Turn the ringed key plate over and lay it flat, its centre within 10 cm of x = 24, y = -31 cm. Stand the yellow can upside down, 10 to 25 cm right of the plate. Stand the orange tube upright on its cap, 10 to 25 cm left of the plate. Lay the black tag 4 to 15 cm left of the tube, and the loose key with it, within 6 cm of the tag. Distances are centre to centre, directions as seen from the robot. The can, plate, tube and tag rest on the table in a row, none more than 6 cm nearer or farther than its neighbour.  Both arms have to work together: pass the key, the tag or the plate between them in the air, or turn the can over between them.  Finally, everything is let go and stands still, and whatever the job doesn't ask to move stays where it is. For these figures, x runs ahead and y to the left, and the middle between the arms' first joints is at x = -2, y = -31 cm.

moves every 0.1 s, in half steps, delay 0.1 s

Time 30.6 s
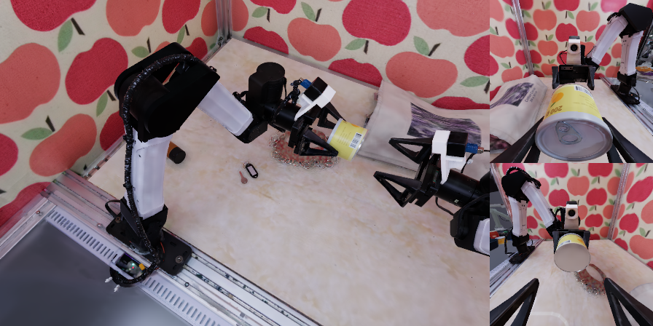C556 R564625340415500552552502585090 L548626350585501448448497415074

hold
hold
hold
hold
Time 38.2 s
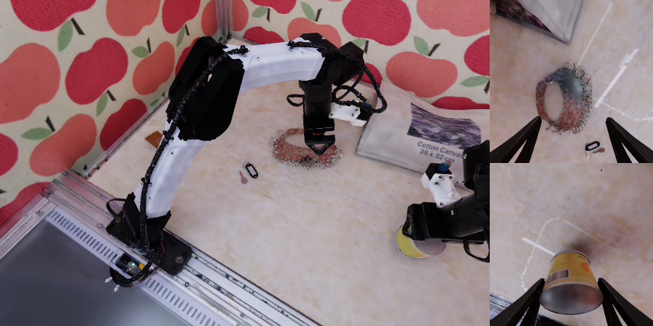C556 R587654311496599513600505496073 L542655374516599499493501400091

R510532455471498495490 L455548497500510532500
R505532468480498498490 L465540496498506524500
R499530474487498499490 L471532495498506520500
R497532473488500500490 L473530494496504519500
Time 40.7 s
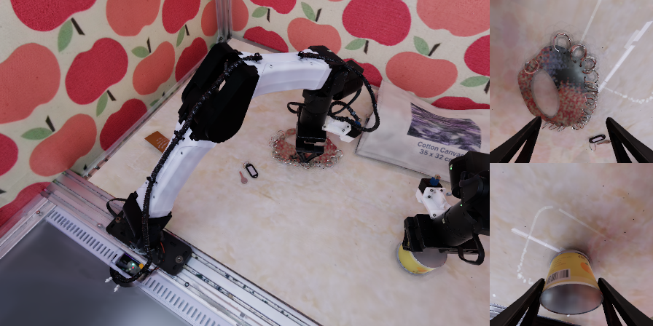C556 R590662307500600503600500496073 L536663374500600500488500401091

R495508476489500503490
R495508476489500503490
R495508476489500503490
R495508476489500503490
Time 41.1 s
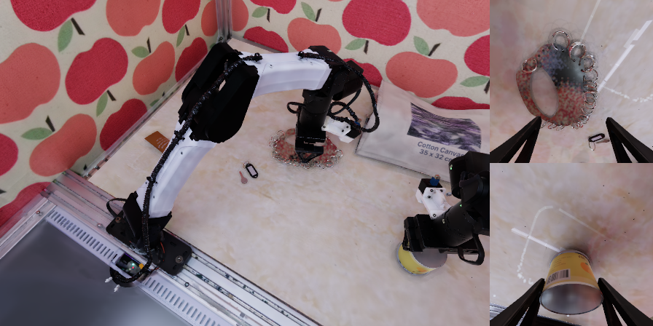C556 R590662307500600503600500496073 L535663374499600499488499401091

R495508476489500503490
R495508476489500503490
R496508479490500501490
R496506484492500502490
R497506489
R498504492
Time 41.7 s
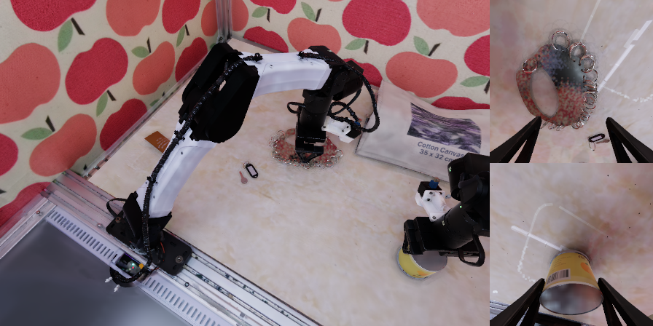C556 R589662305500600500600500497073 L535663374499600499488499401091

R500504493
R500504493
R500504493 L503504499498500499500
R500504493 L507510500
R500504493 L510514499497500498500
R499504495 L513518498494498499500
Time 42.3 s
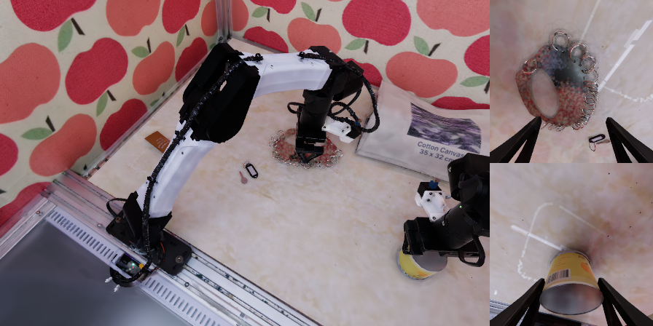C556 R589662305500600500600500497073 L536663374499600499488499401091

R499504495 L513514498495498497500
R499504495 L511514497495498497500
R499504495 L506514494495498497500
R499504495 L508514493496498495500
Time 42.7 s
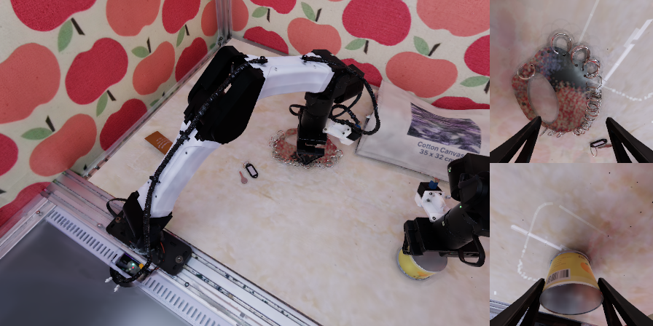C556 R589662305500600500600500497073 L537666374498600498488498401091

R499504495 L507518495496498495500
R499504495 L507522495496498495500
R499504495 L504526493495498497500
R499504495 L501530491495498497500
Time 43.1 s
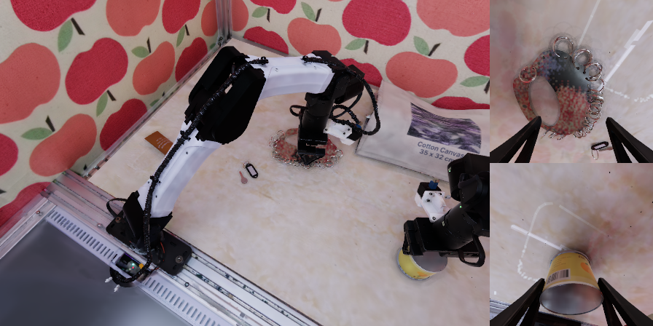C556 R589662305500600500600500497073 L537667375499600499488499401091

R499504495 L499532490494498499500
R499504495 L501530491495498497500
R499504495 L502528492495498497500
R500504496 L502530492
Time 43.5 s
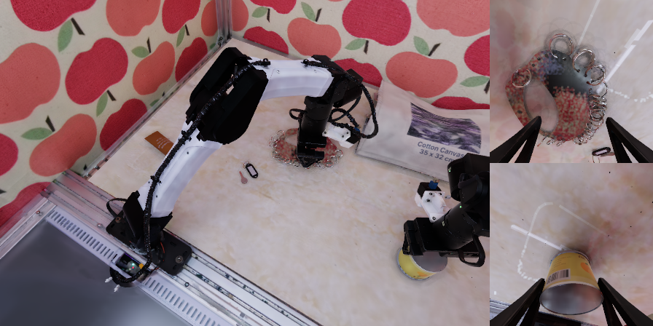C556 R589662305500600500600500497073 L537669375499600499488499401091

R499504495 L502528492
R499504495 L501530491
R499504495 L501530491
R500504496 L501532491
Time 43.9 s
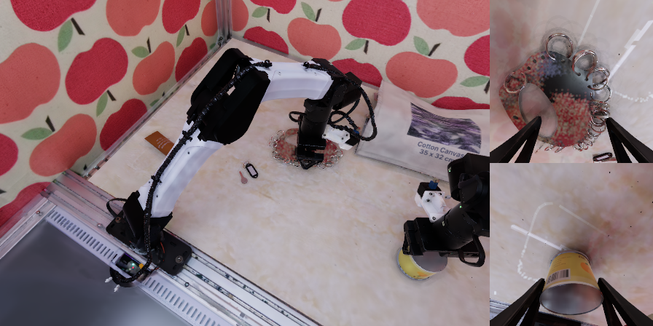C556 R589662305500600500600500497073 L537672374499600498488498401091

R500504496 L500534493
R499504495 L500536493
R499504495 L500500500500500500500
R499504495
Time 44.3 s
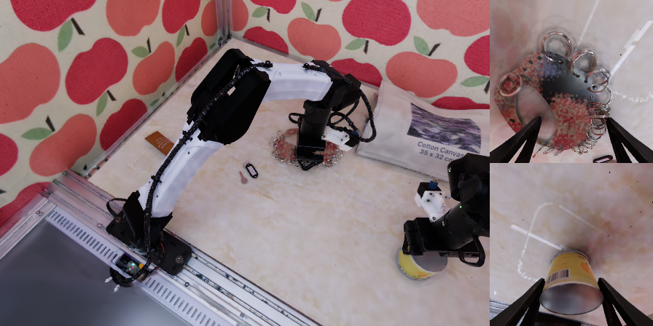C556 R589662305500600500600500497073 L537672374499600498488498401091

R499504495
R499504495
R499504495
R500500496 L502504501501500498460
R499496495 L502506501501500498460
R499498495497500501519 L502506501501500498460
R499498497498500499519 L501506503500500500460
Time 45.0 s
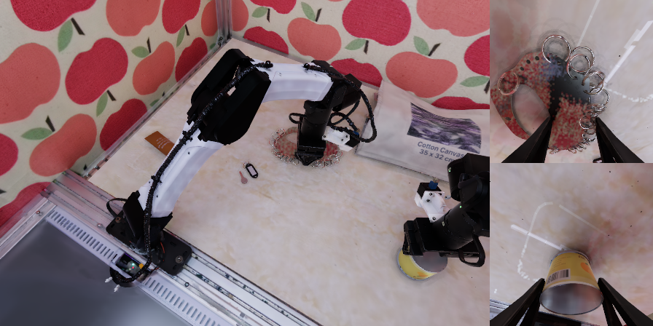C556 R589662304499600499600501497074 L538672374499600498488498401056

R500496500500500500517 L500508500498500499460
R501492510 L498508499498500499460
R504490514508502498500 L498508499498500499460
R504490516508500498500 L498508499498500499460
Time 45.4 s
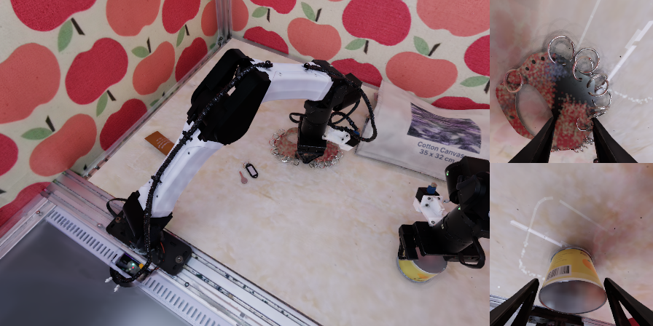C556 R589663302499600495600501497090 L538672374499600499488499401051

R504490516508502498500 L498508499
R503490518510502499500 L498508499
R503490518510500499500 L498508499
R505490519510500499500 L498508499
R505484519511500497500 L495504497
R503476518511500497500 L492498498
R504460521511500497500 L484488495
R505442524511500497500 L478476494
R504422533519502499500 L470458488498498496490
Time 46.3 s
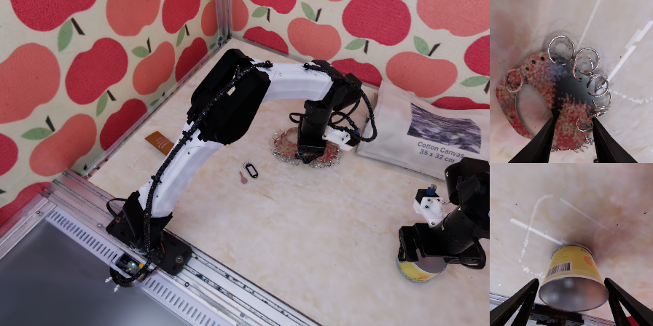C556 R588662301498600492600502497090 L538672374500600499487499401051

R502408540528504500500 L466440483498496492490
R494408550543506506500 L473422480498492476490
R487410559556508511500 L486404480500486461490
R479420585573508521500 L506396478499480437490
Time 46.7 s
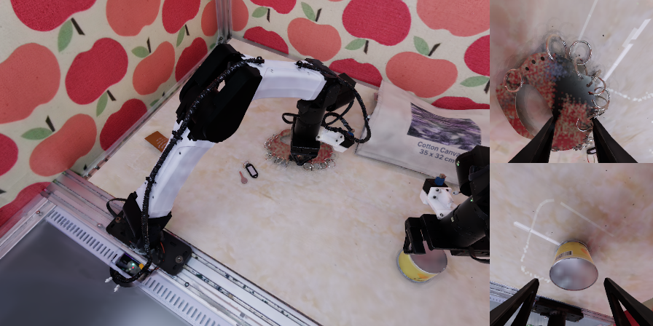C556 R588655303498600497600502497090 L533670371499600497488497401051

R473428602588508528500 L527396474498476418490
R466434623602502535500 L542398467494476402490
R460426641612496539500 L559394465492478389490
R458408658618486543500 L576388465490488381490
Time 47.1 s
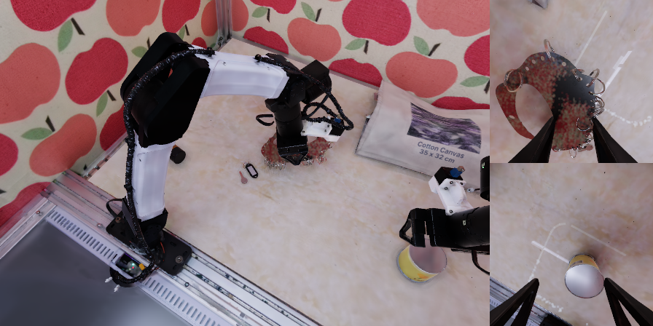C556 R584650310485595529598517495090 L529658364530595496498496400051

R455388666623476543500 L583376464488496376490
R454372665624464541460 L585366461488508376490
R451360657624456537460 L581356459488518376490
R450358640620444532472 L575348453491532379490
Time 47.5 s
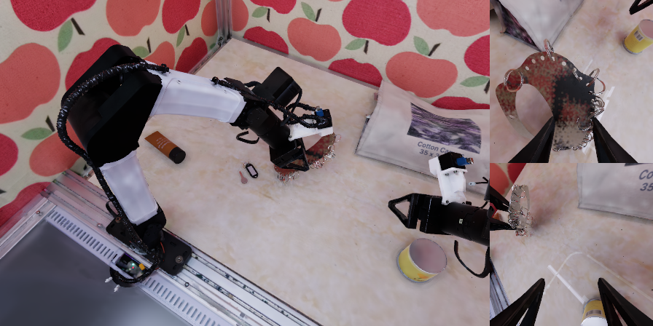C556 R578646327463569562592537513063 L534651355569572491501486401051

R448354622619436527493 L567340448493542383490
R449352600617430517500 L553338443500552392490
R450350582618428508500 L540348438505560399490
R457352563611432499500 L524376438509560415490
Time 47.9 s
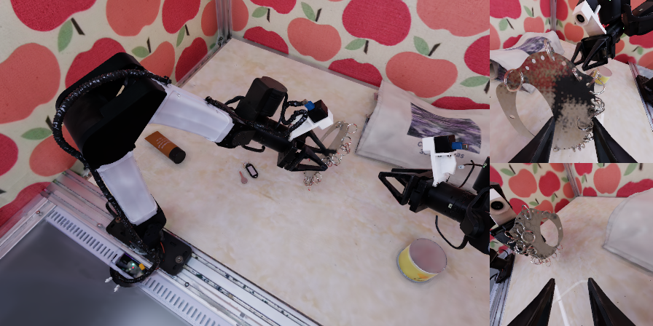C556 R571642343437534570577542548046 L542639348591534475481481404051

R461360544604436491500 L508396438513558429490
R466380522588448488500 L497410445517550443490
R472400509572458486500 L490422453519542451490
R475418499555470488500 L489434466519530463490
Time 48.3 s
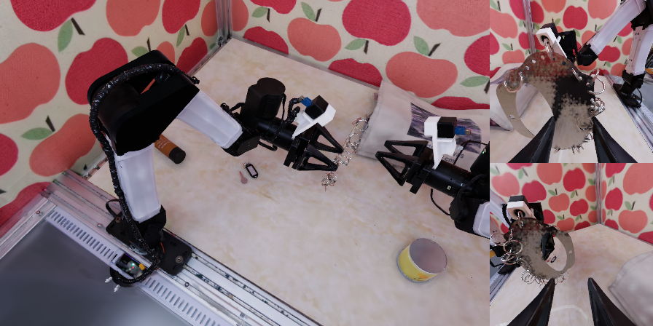C556 R568633351421509561561522576046 L546631342589509455457487411051

R480430498543480490500 L491444476517520471490
R485438498535486492500 L493452484516512477490
R490444501530490492500 L495458488514510480490
R492448502525492493500 L496462491513508482490
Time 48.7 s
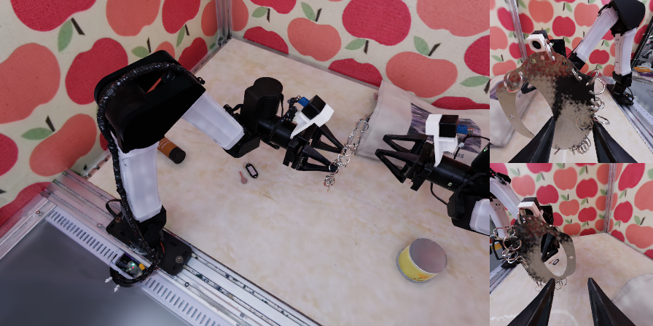C556 R566629351417504555555513582046 L545628340586504449450492414051

R493450505525492493500 L496462491512506484490
R493450505523494492500 L497464494512506484490
R493452505523494492500 L497464494512506484490
R493452505523494492500 L497464494512506484490
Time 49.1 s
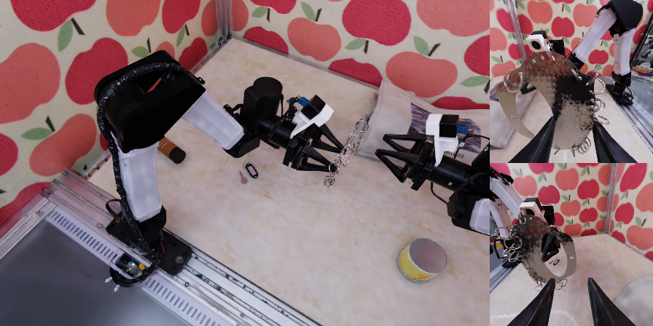C556 R566629350416503554554512583046 L545628340586504449449493414051

R493452505522494494500 L497464494512506484490
R493452505522494494500 L497464494512506484490
R493452505522494494500 L497464494512506484490
R493452505523494492500 L499466495511504485490
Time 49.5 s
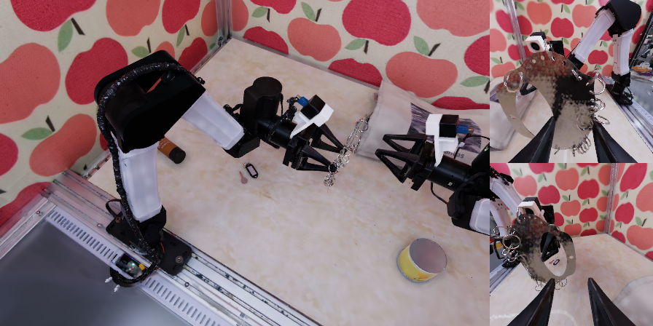C556 R566629350416504554554512583046 L545627339585503448448494415051

R493452505523494492500 L499472497510504487490
R493452505523494492500 L499478497506502490490
R493452505522494494500 L499482497504500493490
R493452505522494494500 L500486500
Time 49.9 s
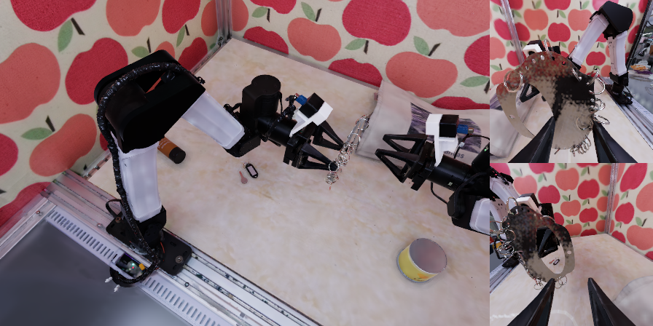C556 R566629350416503554554511583046 L545625339584501446446499416051

R494458503522496494500 L500490500
R495464501519496495500 L500492500
R495466501516496496500 L500492500
R495468501514498496500 L500492500
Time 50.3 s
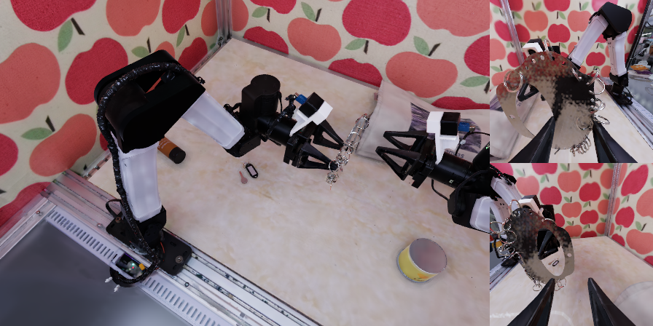C556 R566627351416503554554508584046 L544625339584501446446499416051

R495468501514498496500 L500492500
R496468502514498496500 L500492500
R496468502514498496500 L500492500
R496468502514498496500 L500494500
R496468502514498496500 L500494500
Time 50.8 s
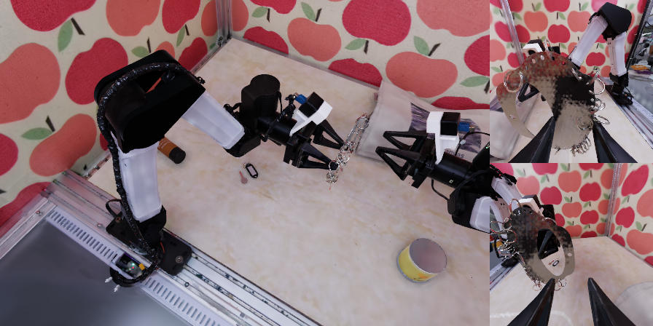C556 R566627351415502553553508584046 L545624339584500446446500416051

R496468502514498496500 L500494500
R496470502514498496500 L500494500
R497474501511498497500 L500494500
R498480499508498498500 L500494500
R499484497 L500494500
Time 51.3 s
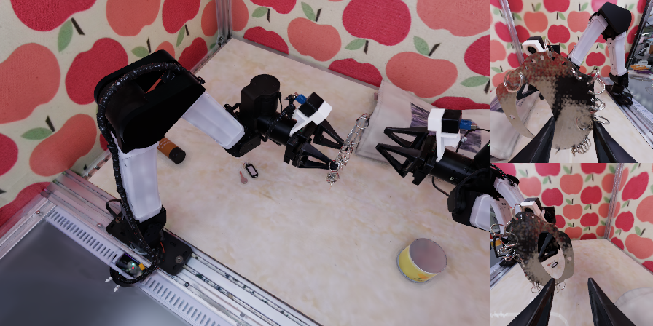C556 R566625351415501553553504585046 L544624339584500446446500416051

R499486497
R498486499
R498486499
R500488500
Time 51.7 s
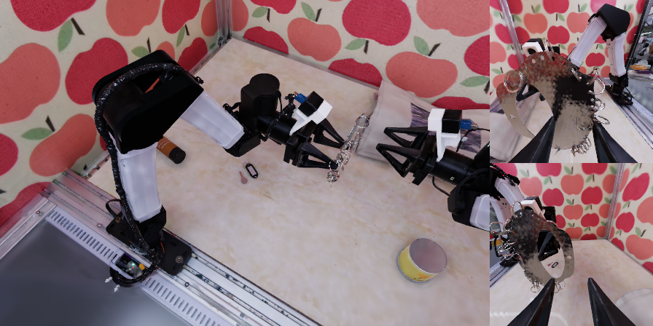C556 R565625351415501552552504585046 L544623339584500446446501416051

R496484500506500497500 L500504500
R490480501509500496500 L502508501
R478476506513500494500 L502508501
R471472511514502492500 L501508503
R464472519514502492500 L501508503
R463474525510504494500 L501510503
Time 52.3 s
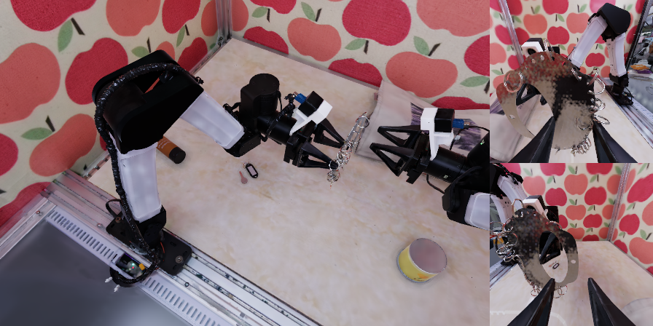C556 R561624352413501550550501587046 L544623339584500446446502416051

R467480529507506495500 L501510503
R469486530504508498500 L501510503
R477494528503508499500 L501510503
R484498523501508498500 L501510503
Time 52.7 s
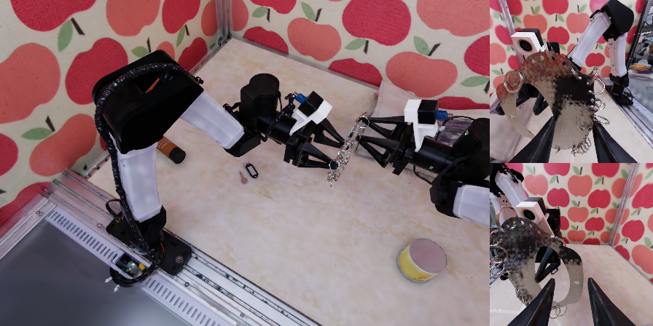C556 R554621355413501549549496587046 L544623339584500446446502416051

R496502519500508500500 L501510503
R503506515498508499500 L501510503
R506508513498508499500 L501510503
R507508511498506499500 L499510502
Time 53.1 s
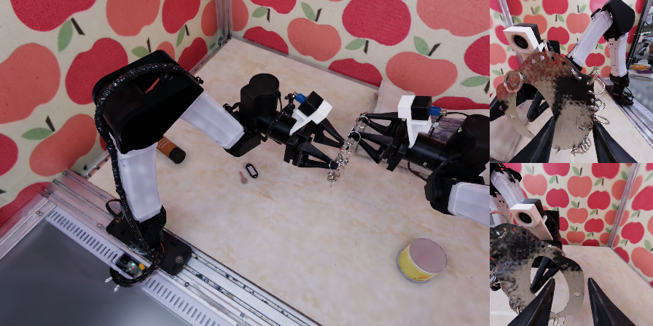C556 R552620356413500550550495587046 L544623339584500446446502416051

R506508510498506499460 L499508502
R506508510498504499460 L500506500
R504508509498504499472 L500504500
R501506505495502501479 L501506503
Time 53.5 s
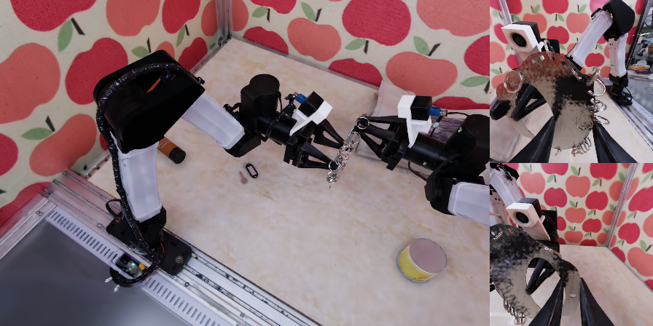C556 R553620357414501552552493585021 L544623338584500446446500416051

R503508506494502503479 L501506503
R503508506492502502479 L501506503
R501506505492502502490 L501506503
R501506505492502502490 L501506503
R501506505491502504490 L501506503
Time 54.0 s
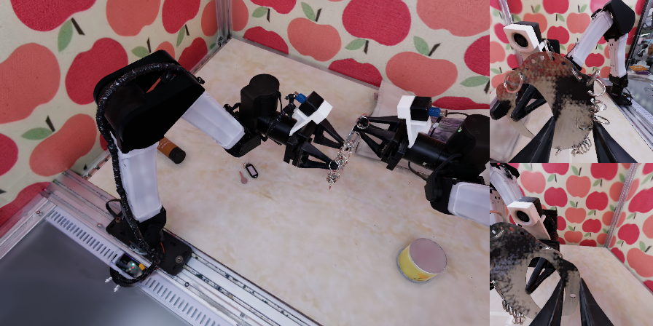C556 R553620357414501552552492585020 L544623338584500446446500416051

R501506505491502504490 L500506500
R501506505491502504490 L500506500
R501506505491502504490 L500506500
R501506505491502504490 L501506503
R501506505491502504490 L501506503
R501506505491502504490 L499506502
R502506504491502504490 L500506500
R501506503491500504490 L500506500
R501506503494502503490 L500506500
R501506503494502503490 L500506500
R501506503494502503490 L500506500
R501506503494502503490 L500506500
R501506503494502503490 L500506500
R502506501494502503490 L500506500
R502506501494502503490 L500506500
R502504501494502503490 L500506500
R502504501494502503490 L500504500
R502504501494502503490
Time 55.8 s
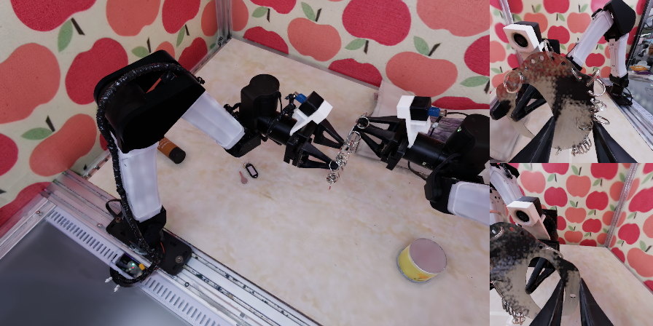C556 R553621357414501552551492585020 L545624339584500446446500416051

R502504501494502503490
R502504501494502503490
R502502501494502503490
R502502501494502503490 L500502500500500500518
R502502501494502503490 L500502500500500500518
R502502501494502503490 L500502500500500500516
R500498500506500497490
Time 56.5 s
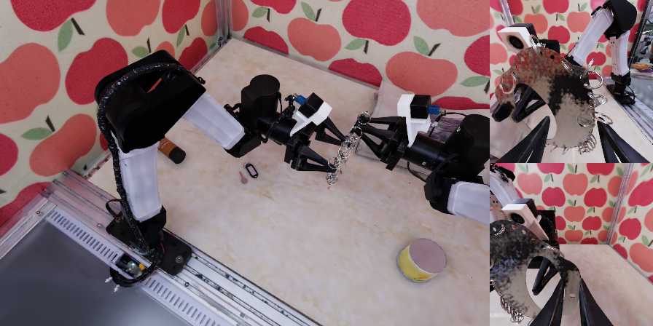C556 R553622358415501552552500585020 L545624339585500447447503415067

R499496497512498495490 L498498496493504505500
R499494497514498492490 L496498495493504505500
R498494496516498493490 L496498495490504506500
R499494497517498491490 L496498495489504507500
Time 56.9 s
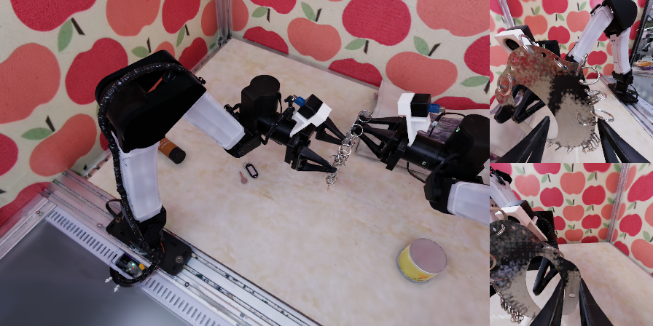C556 R553622358415502553553504585020 L545624339585500447448506415067

R499492497518498492490 L488498500489504507500
R498492496518498492490 L481498505489504507500
R501492494517498491490 L468498516484500512500
R507492492517500491490 L456498528480494514500
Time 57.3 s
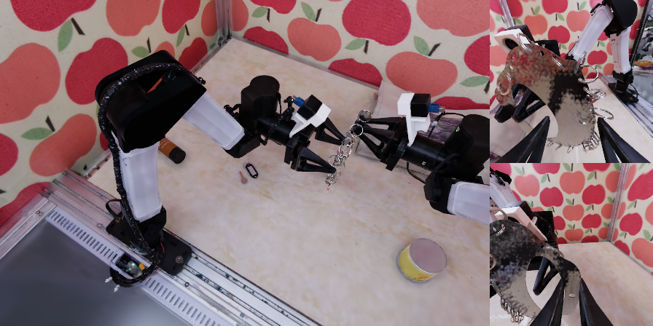C556 R553622358415502553553505585020 L544625340585500448448506415067

R508496491510504490490 L440496540470486520500
R511500488507510488490 L432492546463480525500
R511508485496520484490 L425494554449468533500
R510508483490526478490 L426502561438458540500
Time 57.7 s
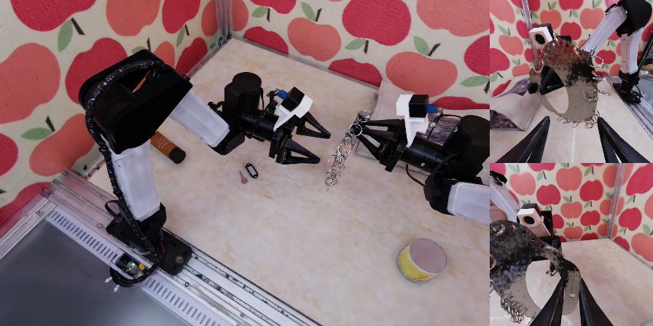C556 R554625358417505555556510583020 L536627348591503459459496409067

R506516478483532465490 L421516565426446545500
R498534476476532454490 L418528570419436548500
R495560465465528441490 L408540572413428547500
R496582459455522430490 L402546570411424546500
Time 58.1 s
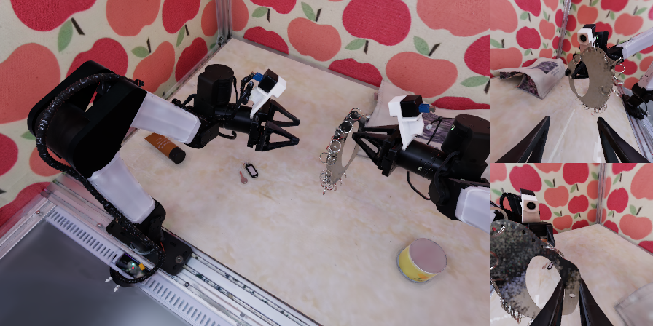C556 R554627357427520565568515572020 L525628358598511481485473405067

R504588449452510419490 L394552564409420542523
R508578447451498412490 L386554557410418540523
R512564442453484409490 L379556546407418537512
R515562435449472408490 L373556540408416535500
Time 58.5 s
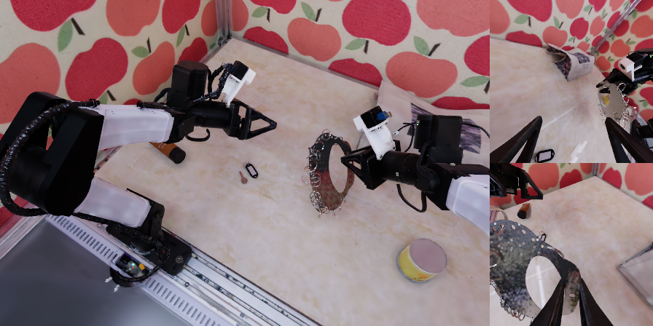C556 R551642350449565557580511559020 L507634372593533518535444425089

R518574429445460411490 L374546531410416532500
R522586422437452413490 L375534525413416531500
R524584422440450424490 L375528513414416529500
R525570429446448434490 L374530502412418528500
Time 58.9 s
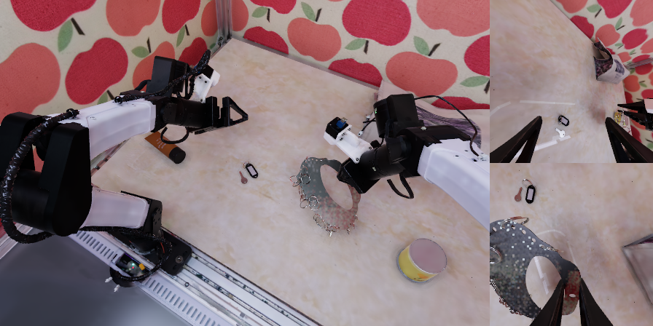C556 R551652343476593529574498567020 L488642379572560535570435470089

R527556442457452450490 L375532488408420528500
R523548456465456461490 L378536479403420528500
R522542474477466475490 L384532468402424529500
R519538488485472487490 L389526460401428531500
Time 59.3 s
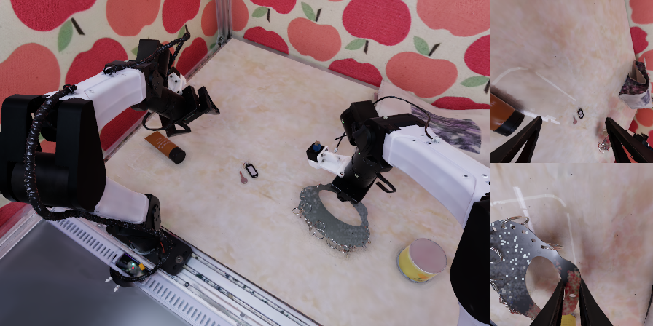C556 R553662337498600506563497578020 L468648382546584529583447520089

R516532500491476495490 L401524452405434529500
R516530512494478499490 L410522448411438527500
R517526519497478501490 L428522445423448522500
R518524524499480502490 L443520447432454518500
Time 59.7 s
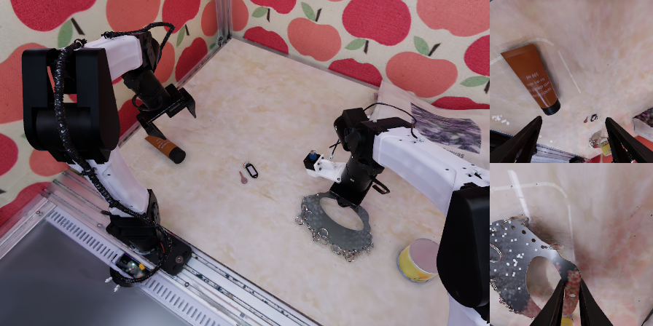C556 R554667336502600501560498580020 L454653382528596506580473554089

R519520523499480502490 L465516452449464512500
R518516522499482502490 L479514460463470509500
R513514517499480502490 L491506467474474506500
R512512511499482502490 L496502475480476502500
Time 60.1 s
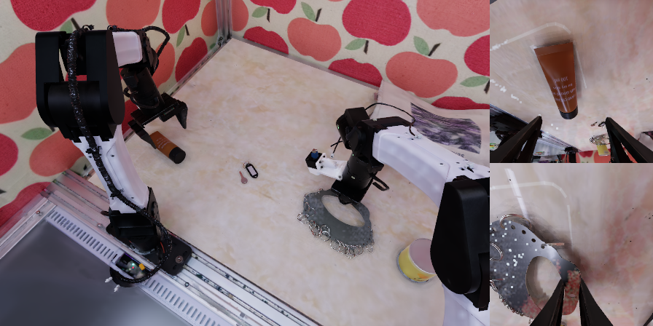C556 R557670340503600501559498580020 L447659378520597486575494566089

R510510506499482502490 L498498476483476502500
R510510503499482502490 L500494477484476500500
R508510502499482502490 L501494478484478500500
R508508502499482502490 L502492476485478498500
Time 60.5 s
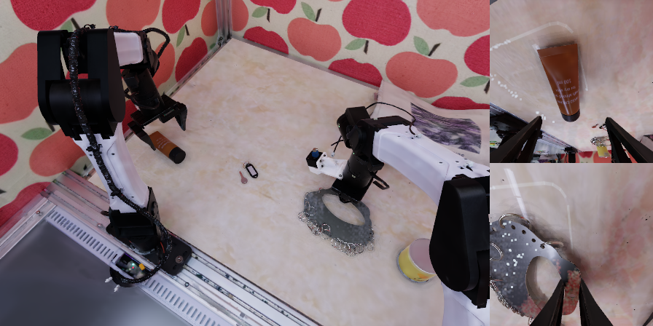C556 R557671341503600501559497581020 L446660378519597484575496566089

R508510502498482503490 L502492476485478498500
R508510502496482502490 L502492476487478499500
R506510501496482502490 L502492476487478499500
R506508501499482502490 L502492476487478499500
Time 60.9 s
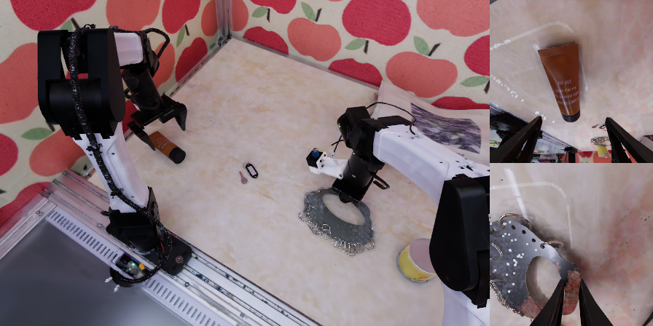C556 R557671341503600501559497581020 L446660378519597484575496566089

R507508500499482502490 L502492476487478499500
R507508500499484502490 L502492476487478499500
R505508499497484501490 L503492479487480499500
R505508499497484501490 L504492481488484500500
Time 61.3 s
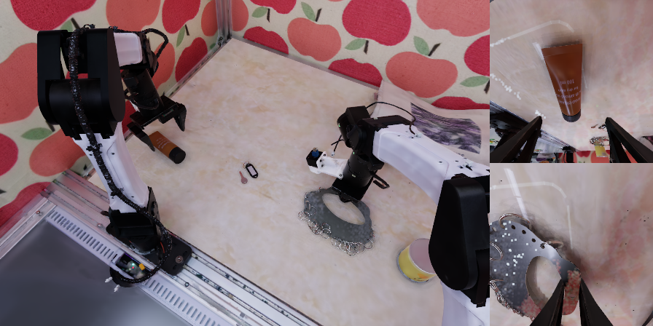C556 R557671341503600501559497581020 L446660377519597483572498569089

R507508500497482501490 L504492486491488499500
R505508499498482503490 L503494490494490499500
R505508499498482503490 L505494491494492499500
R505508499497484501490 L504494493497492498500
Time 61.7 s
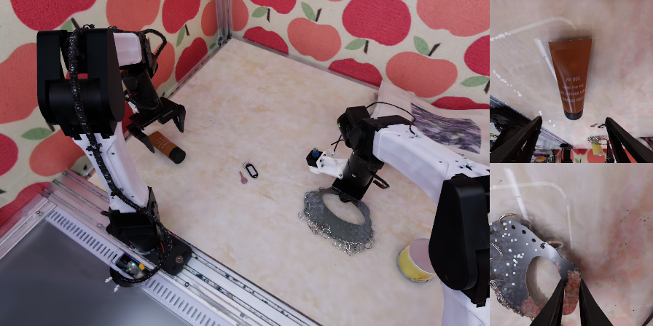C556 R557671341503600501559497581020 L446660376519596481570500571089

R505508499497484501490 L504494493497494498500
R505508499497484501490 L506494494497494498500
R505508499498482503490 L506494494497494498500
R505508499498482503490 L506494494497494498500
R505508499497484501490 L506494494497494498500
R505508499497486501490 L506494494497494498500
R505508499497486501490 L505494496497494498500
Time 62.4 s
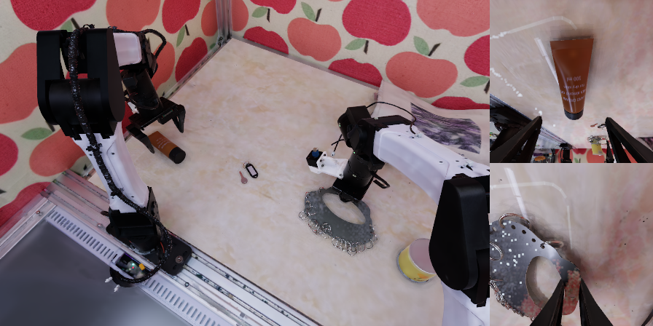C556 R557671341502600502558497581020 L446660375519596481570501572089

R505508499497486501490 L504494498
R504508498497486501490 L503496499
R505508499497486501490 L502496501
R505508499497486501490 L503496502
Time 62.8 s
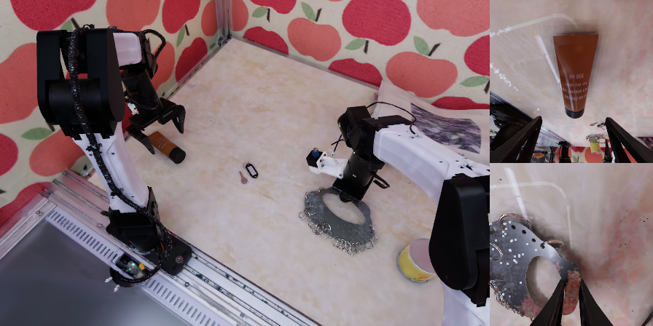C556 R557671341502600501558497581020 L446660374520596479568502573089

R505508499497486501490 L503496502
R505508499497486501490 L499500506
R504508498497486501490 L497504510503500499500
R504506498497486501490 L493508512
R504506498499488502490 L493512517505500499500
R504504498499490502490 L493514517505502499500
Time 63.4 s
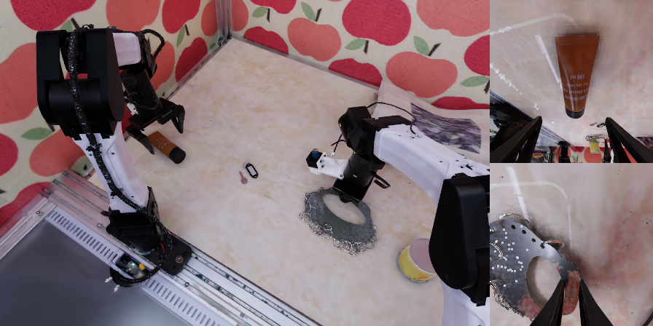C556 R557671341502600501556498583020 L446660375520596480568502574089

R504504498497492501490 L494520518505502499500
R504504498498492499490 L496524514
R502504497498492499490 L497524512
R502504497498492499490 L499526509
